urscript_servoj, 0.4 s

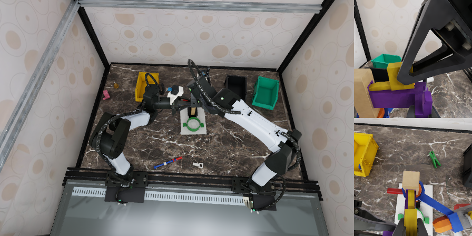R joints 52 96 97 -54 26 34, 330 -20 272, 68 14 -72, 15 -99 -5, 12. L joints -24 96 46 47 64 2, 314 12 239, 7 -100 -2, -100 -7 0, 14. Camera -156 48 978, 46 3 -89, 5 -100 0
servoj([0.8993, 1.6822, 1.6871, -0.9344, 0.4608, 0.5977]) # right
rq_move(224) # right
servoj([-0.4130, 1.6770, 0.8076, 0.8245, 1.1106, 0.0434]) # left
rq_move(218) # left

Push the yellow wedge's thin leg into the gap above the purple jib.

servoj([0.9248, 1.7057, 1.7040, -0.9418, 0.5178, 0.6328]) # right
rq_move(255) # right
rq_move(255) # left
